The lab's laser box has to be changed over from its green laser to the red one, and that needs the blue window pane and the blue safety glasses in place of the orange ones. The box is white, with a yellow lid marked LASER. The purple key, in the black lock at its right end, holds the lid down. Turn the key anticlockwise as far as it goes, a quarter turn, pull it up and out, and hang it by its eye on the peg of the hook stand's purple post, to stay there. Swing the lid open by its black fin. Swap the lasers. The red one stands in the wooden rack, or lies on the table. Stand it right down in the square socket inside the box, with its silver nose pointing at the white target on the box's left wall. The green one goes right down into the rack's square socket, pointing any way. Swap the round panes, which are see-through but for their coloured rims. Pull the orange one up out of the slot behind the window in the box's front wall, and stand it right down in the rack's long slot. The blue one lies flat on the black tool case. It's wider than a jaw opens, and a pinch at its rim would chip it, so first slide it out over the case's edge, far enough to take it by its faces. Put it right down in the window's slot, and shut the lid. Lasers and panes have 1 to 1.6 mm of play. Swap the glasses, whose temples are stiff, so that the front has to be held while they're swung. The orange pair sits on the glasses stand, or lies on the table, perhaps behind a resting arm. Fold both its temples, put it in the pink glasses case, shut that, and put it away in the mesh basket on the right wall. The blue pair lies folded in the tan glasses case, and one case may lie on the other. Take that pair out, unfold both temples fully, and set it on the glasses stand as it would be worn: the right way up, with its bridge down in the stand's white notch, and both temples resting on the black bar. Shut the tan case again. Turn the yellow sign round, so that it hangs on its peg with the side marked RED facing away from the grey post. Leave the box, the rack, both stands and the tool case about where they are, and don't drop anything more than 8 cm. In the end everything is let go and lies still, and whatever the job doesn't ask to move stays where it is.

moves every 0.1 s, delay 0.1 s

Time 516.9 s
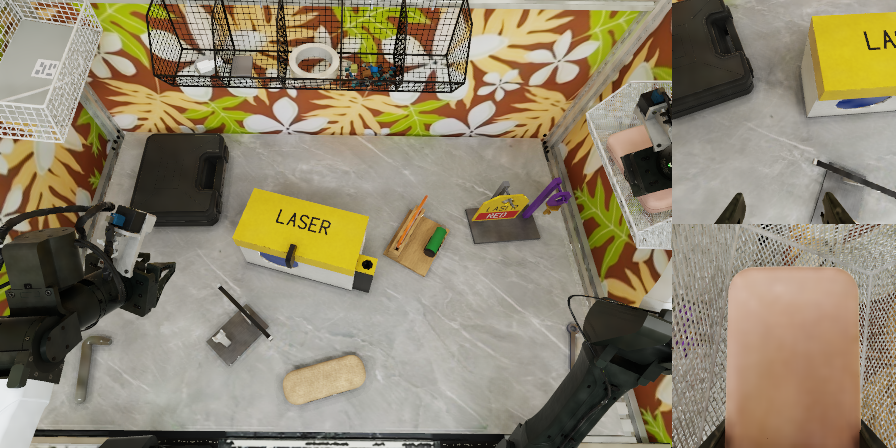C563 R639636341537583541591458505067 L431655311527572564594496465045

R500500500500500500500
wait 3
R501501499
hold
R501501499499500500514 L512504493499505501506
R500501499499500500511 L523508487498509503506
R500496498501500500506 L533513480497514504514
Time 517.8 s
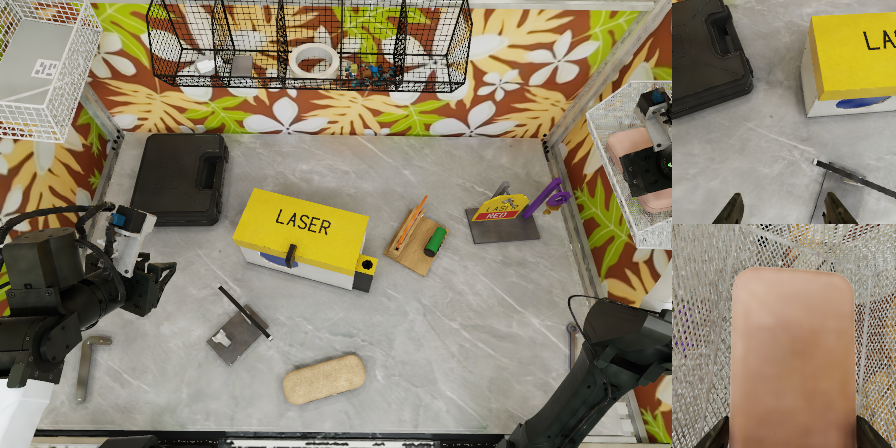C563 R640635341537583541590458504075 L432655310528572564593496464048

R500494498502500499500 L537516475496515505511
R500491497503499499500 L535517474496515505506
R499482497505499498500 L534518474496515506511
R499474497507499497500 L533519475496514506511
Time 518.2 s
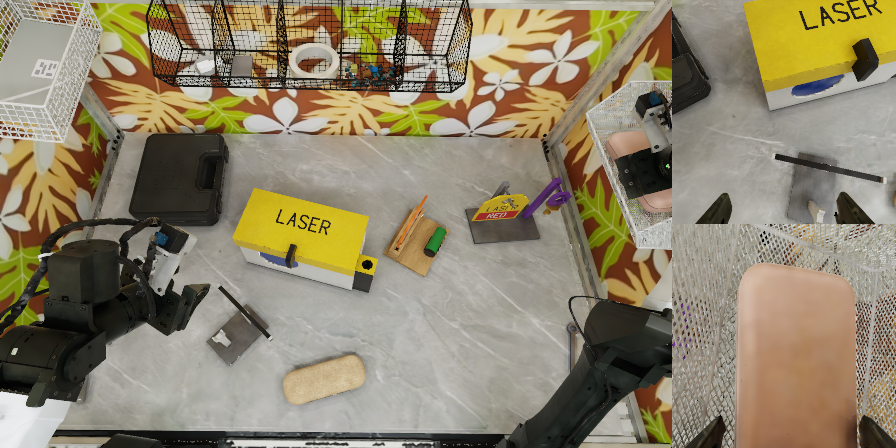C563 R640637341537584541591458505078 L445659304537574556585498448063

R500471497508499496500 L533519475496514506506
R498469497509499495500 L533519476496513506511
R496465497510499495500 L532519476496512505511
R494461497511499494500 L532519477495512505506
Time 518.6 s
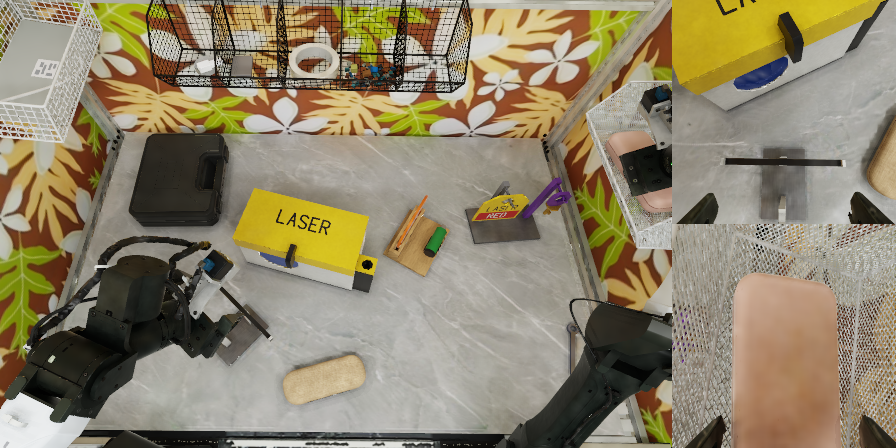C563 R639633341538581544590456503078 L458663296543578546573500432079

R496467499509499494500 L519515486496507504500
R494468499509499494500 L520515487497507504508
R490469500509499494500 L524517485497508504508
R487466501510498493500 L532520480497512505505
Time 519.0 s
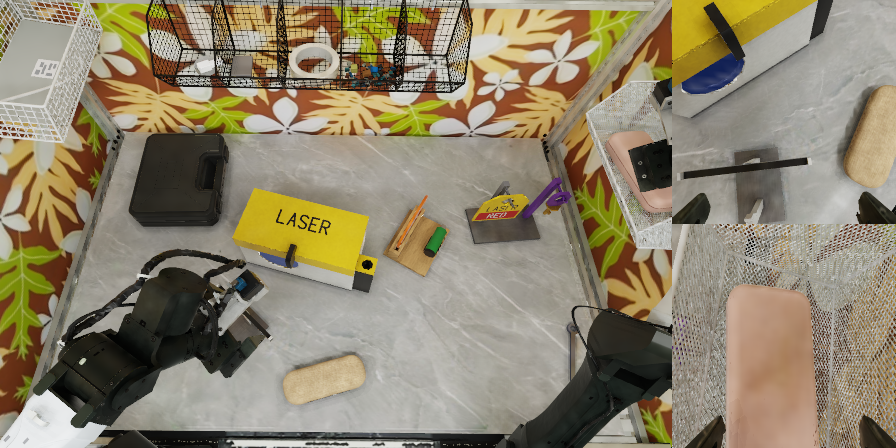C563 R639627341541577548588453500078 L466667290545581538564500423087

R489469500509499494500 L523516487497508504500
R484469501510500494500 L522516488498507504500
R479471501510501494500 L526516487498508503500
R472471501510501494500 L533520482498512504500
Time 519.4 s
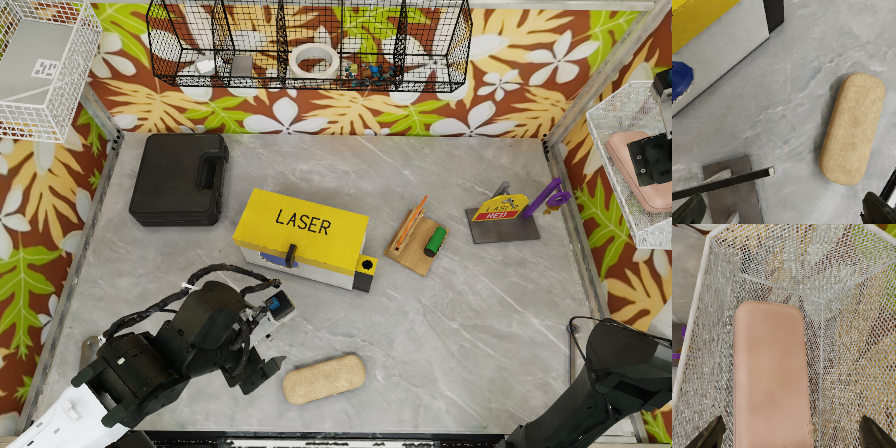C563 R635622341544573553586449499078 L475672284546584529554500416090

R478471501511501495500 L524517487498509503500
R480471500511502495500 L523517488499508503500
R479474499511502495500 L526518486499509503500
R472475499511502495500 L533523481498512503500
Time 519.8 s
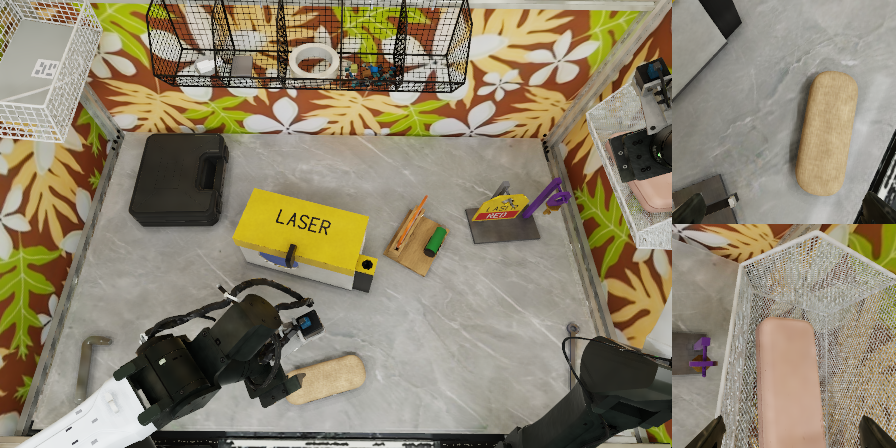C563 R627618341546568557584445498078 L484676279546586521543499410090

R478477499510501496500 L524518486498509503500
R478478495510499498500 L520522491499506502500
R477483491509497499500 L519527491499506501500
R470488487507494501500 L522537488499508501500
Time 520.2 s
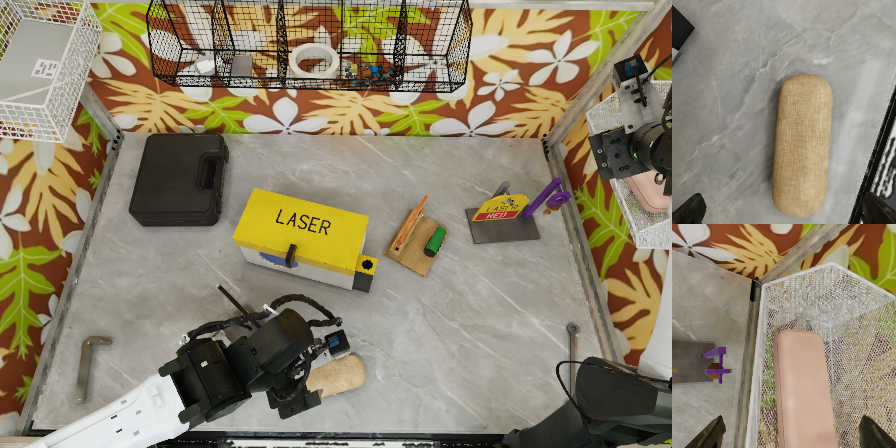C563 R619616341547565560582443497078 L491683275545588514533498406090

R474486492507494500500 L515530490499506501500
R475491488506490503500 L511528495500504500500
R473501483503485506500 L509528498501502498500
R476503484502486505500 L506526497
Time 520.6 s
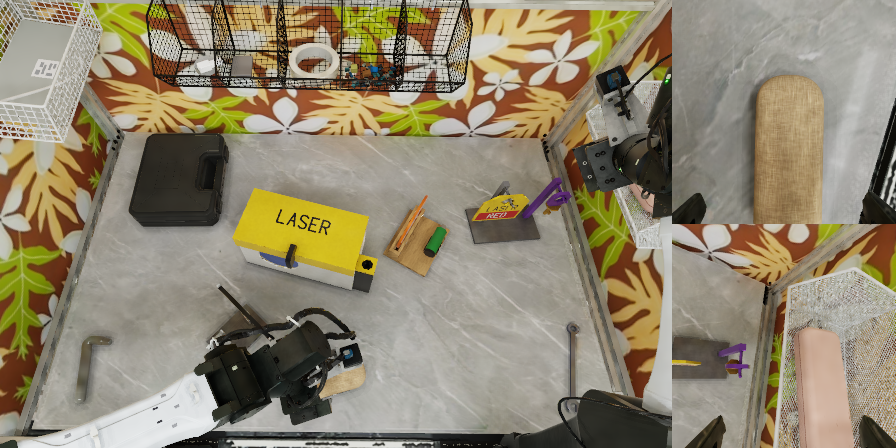C563 R612617337542565564583444502078 L495693273544589511529498404090

R473502483502482506500 L504518496
R471504482502480507500 L505505498
R476504485501483506500 L505500499
R474505483501481506500 L502502498
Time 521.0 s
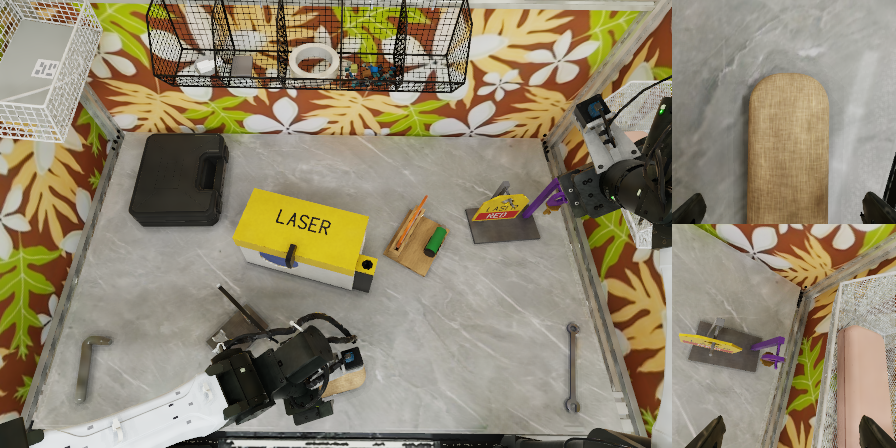C563 R605622332527570567585451517078 L496698272545589511528498404090

R471508481500479507500 L501503497
R475508483500482506500 L500503496
R473508481499481507500 L500503496
R469510478499478508500 L500503496
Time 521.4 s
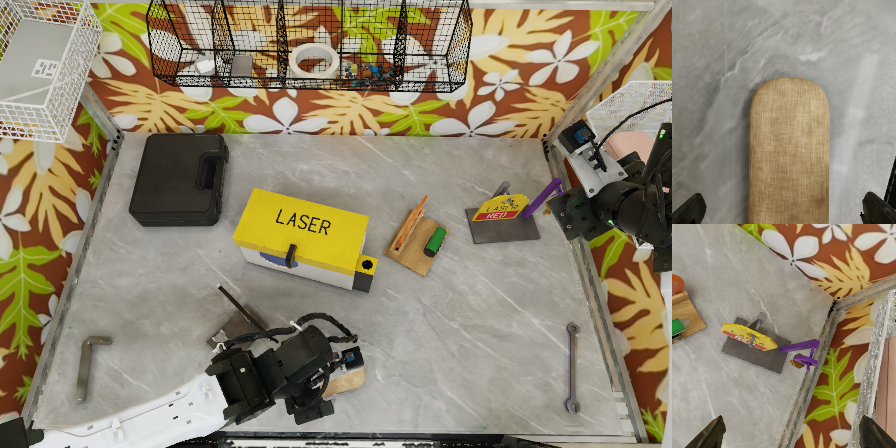C563 R598627328510573568584457533078 L496697273545588512528498404090

R474510480498482506500 L500503496
R471512476498480507500 L500504496
R469513474498478508500 L500504496
R474511477498482507500 L500503497
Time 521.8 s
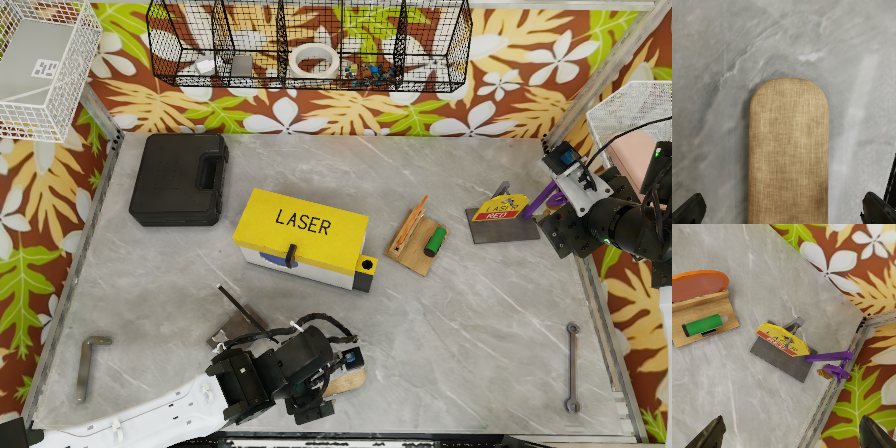C563 R593632325496575566580463547078 L496697273545588512528498404090

R471511475497480508500 L499504497
R468513474497478509500 L499504497
R473512476497482507500 L499504497
R471513473497480508500 L499504497
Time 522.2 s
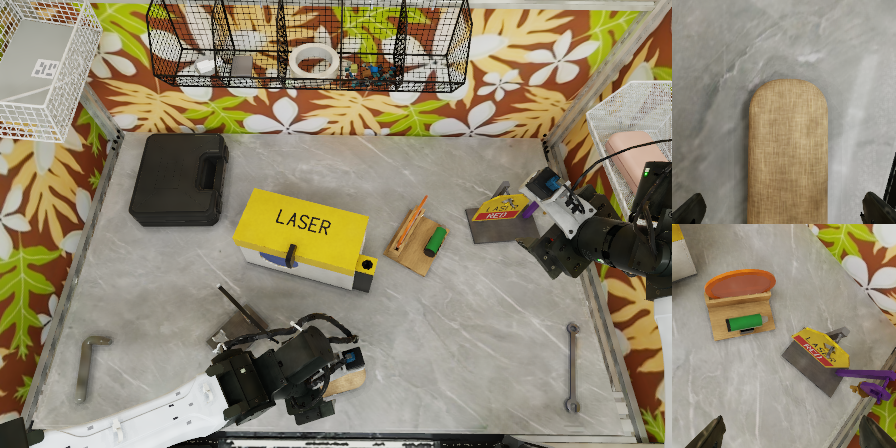C563 R586638320480577560573471561078 L497697273545588512528498404090

R468513471497478509500 L499504497
R473511474497482508500 L499504497
R470512472496481509500 L499504497
R467514470496479510500 L499503498
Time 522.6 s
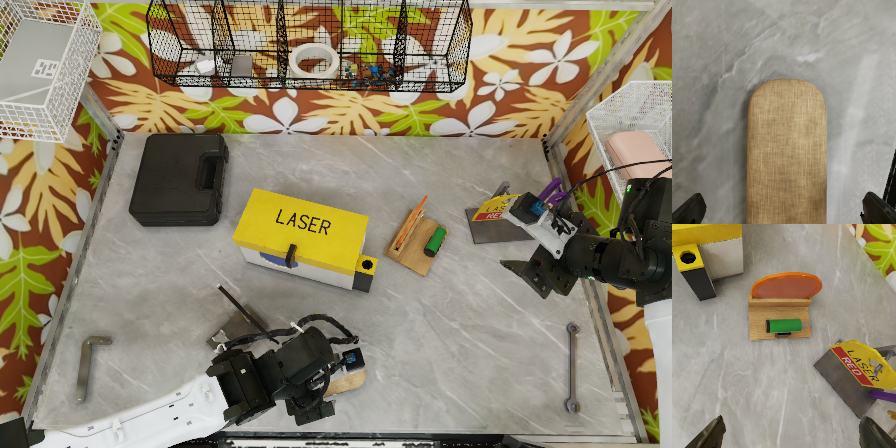C563 R580644316467578553564478574078 L497697272545588511527498404090

R472511473497482509500 L499502499
R469512470497480510500
R466512468497478511500
R470509472497481509500
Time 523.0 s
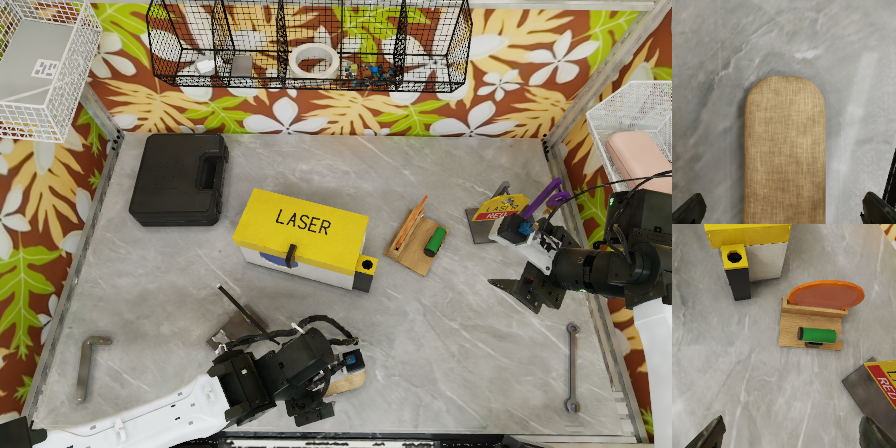C563 R574650311455578543553484583078 L496698272545589511527498404090

R468511470496480510500
R468511470496479510500
R471511472495482510500
R474510473495483510500
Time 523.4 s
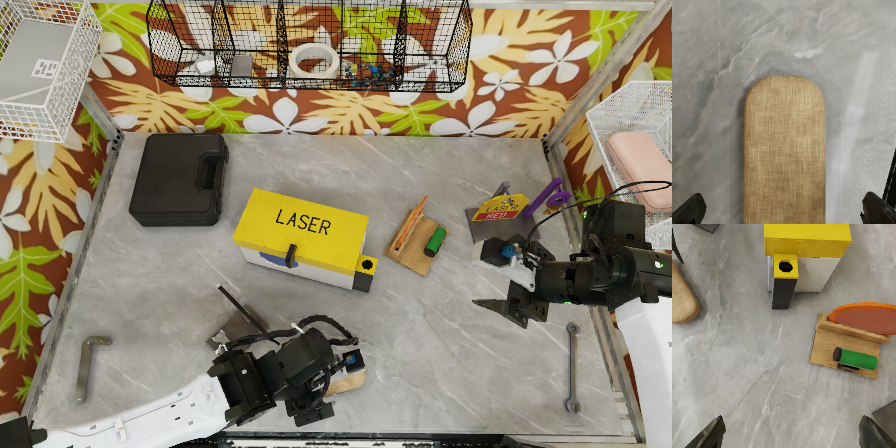C563 R566655306444576532537489592078 L496698272545589511527498404090

R476509476495485510500
R477510476494486509500
R479508478494488509500
R482505480495490508500
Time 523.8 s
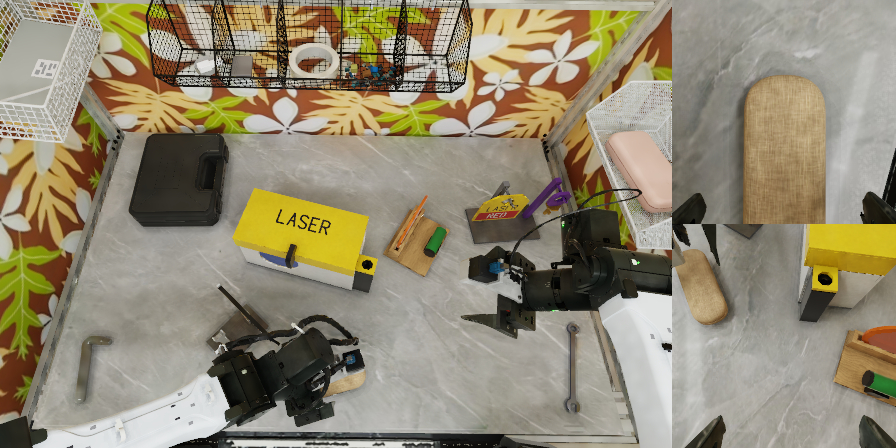C563 R560659302437574521524493597078 L496698272545589511527498404090

R485502483495493507500
R486501483495493507500
R487502484494494507500
R486503483494493507500
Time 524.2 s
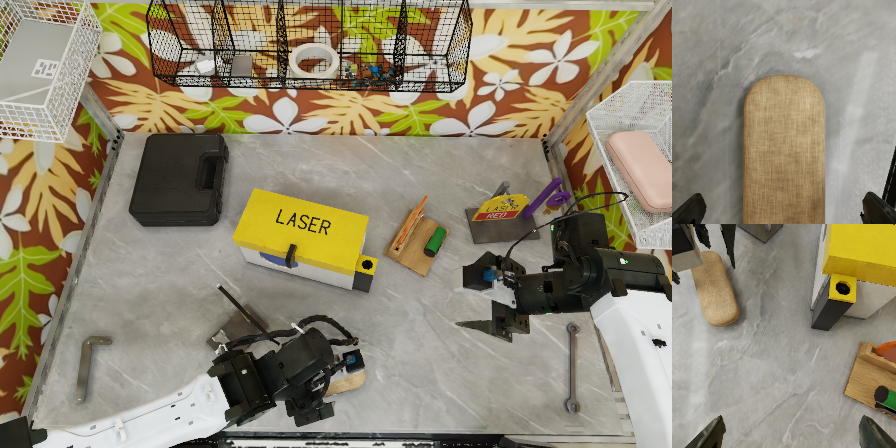C563 R557661301434573517519493598078 L496698272545589511527498404090

R486504482493493507500
R487502482494494507500
R489501484494496507500
R490499486494497506500
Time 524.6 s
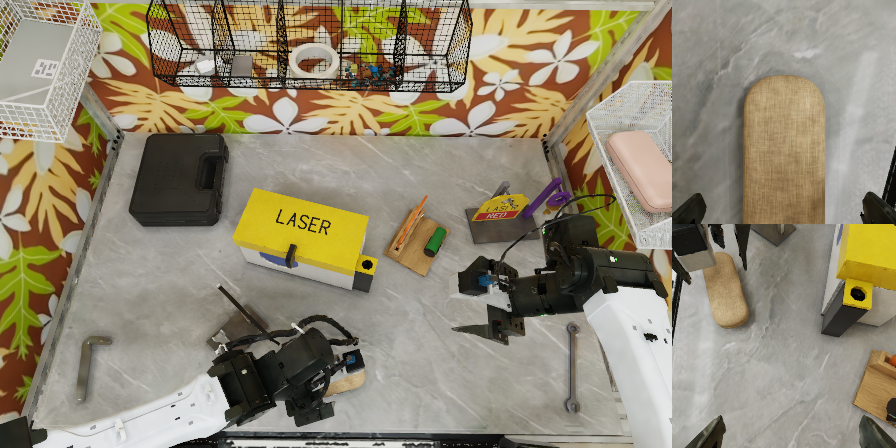C563 R555662300432572514515495599078 L496698272545589511527498404090

R491497488495497506500
R492497488495498505500
R492497488495498505500
R492497488495498505500
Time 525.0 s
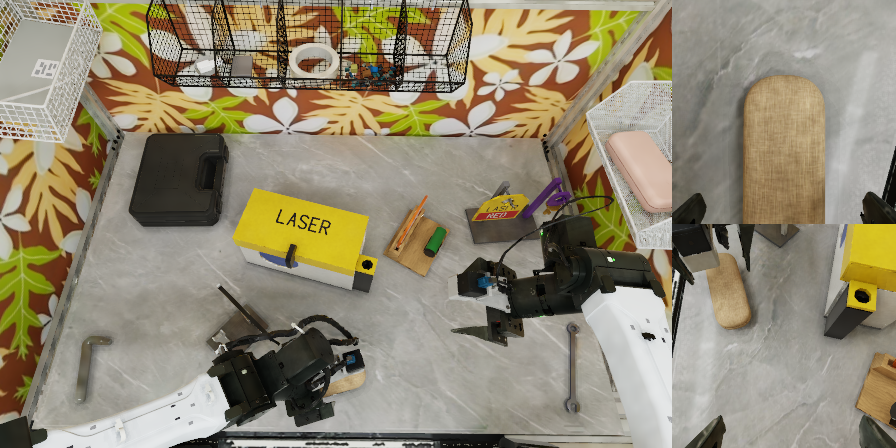C563 R555663300432572513514495599078 L496698272545589511527498404090

R492497488495498505500
R492497489495498505500
R492497488495498505500
R493497488495498505500
R493497489495498505500
R493497489495499505500
R493497489494499505500
R493497489494499505500
R493497489495499505500 L500505500
R493497489495499505500 L501510500499501500500
R493497489495499505500 L502513501
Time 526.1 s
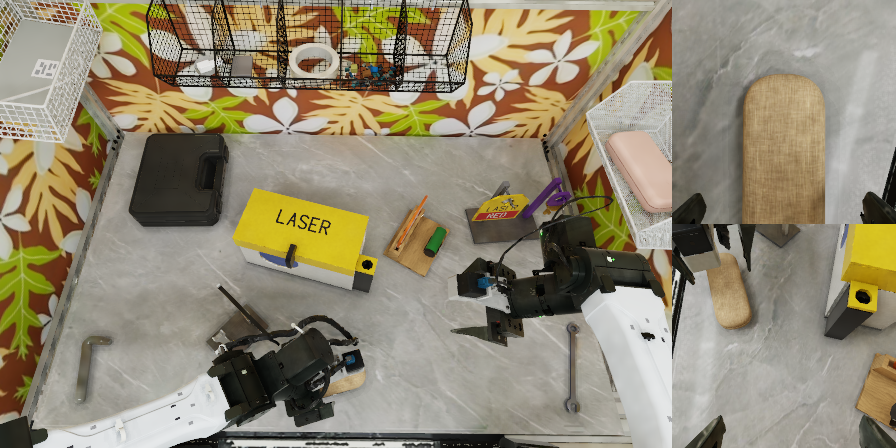C563 R555663299432572513513495599078 L496699272545589510527498404090

R493497489495499505500 L504512502
R493497489495499505500 L505509502
R493497490495499504500 L505507503
R495498492496499503500 L505507503
